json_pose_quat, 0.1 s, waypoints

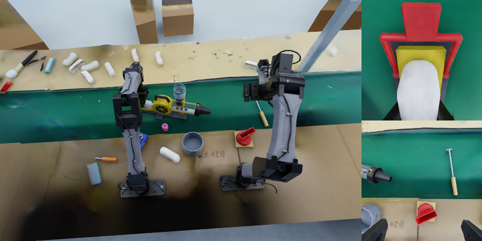R 278 -270 311, 50 1 -86, -1 -100 -1, 92. L 460 240 26, 1 1 -100, 97 -26 1, 35. Camera -193 49 982, 48 -1 -88, -6 -100 -2
{"right": {"position": [0.278, -0.270, 0.311], "rotation": [0.004, -0.965, 0.004, -0.261], "gripper": 0.092}, "left": {"position": [0.460, 0.240, 0.026], "rotation": [0.001, -0.793, -0.609, -0.006], "gripper": 0.035}}

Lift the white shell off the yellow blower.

{"left": {"position": [0.455, 0.240, 0.054], "rotation": [-0.001, -0.794, -0.608, -0.007], "gripper": 0.000}}
